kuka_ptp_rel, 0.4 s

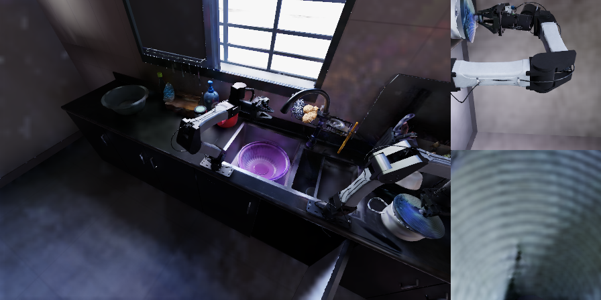R joints -72 94 83 -70 -1 -1, 105 -621 352, 6 -14 -99, -94 -33 -1, 36. L joints -15 49 47 -3 74 -85, 162 96 554, 0 -100 -3, 1 -3 100, 34. Camera -573 -56 1068, 61 33 -73, 47 -88 -1

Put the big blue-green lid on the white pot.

R: PTP_REL {A1 -0.35, A2 -0.36, A3 -0.13, A4 0.95, A5 -0.24, A6 -0.42}
R: GRIP(0.0)
L: GRIP(34.1)
